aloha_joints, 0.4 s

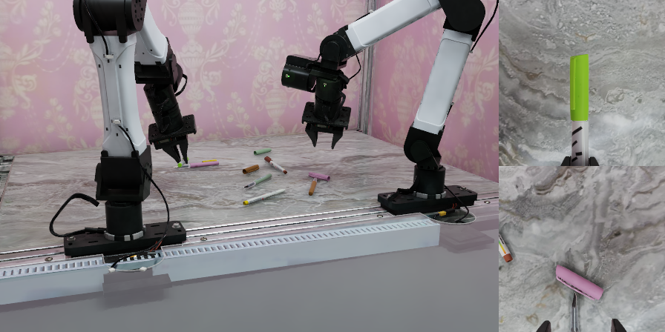R joints 49 77 47 -50 28 79, 221 -176 95, 47 -19 -87, -52 -85 -10, 35. L joints -25 83 48 -31 9 -12, 277 147 69, 29 -30 -91, -27 -94 23, 9. Camera -898 383 376, 91 -31 -26, -32 -95 0
[-0.433, 1.455, 0.830, -0.536, 0.156, -0.217, 0.09, 0.849, 1.336, 0.825, -0.869, 0.493, 1.377, 0.38]

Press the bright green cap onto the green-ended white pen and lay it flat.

[-0.418, 1.505, 0.742, -0.306, -0.161, -0.339, 0.00, 0.877, 1.375, 0.750, -0.872, 0.517, 1.381, 0.38]
